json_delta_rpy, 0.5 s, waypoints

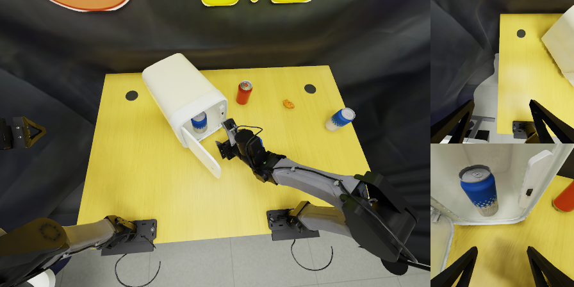R 319 -71 80, 69 40 -60, 49 -87 -1, 80. L 272 474 311, 48 2 -87, 2 -100 -2, 92. Camera 58 7 717, 35 -5 -94, -7 -100 3

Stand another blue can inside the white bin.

{"right": {"position": {"x": -21.0, "y": -45.0, "z": 25.4}, "rotation": {"roll": -6.4, "pitch": 20.1, "yaw": -7.9}, "grip": 0.92}, "left": {"position": {"x": -0.1, "y": -0.2, "z": 0.2}}}
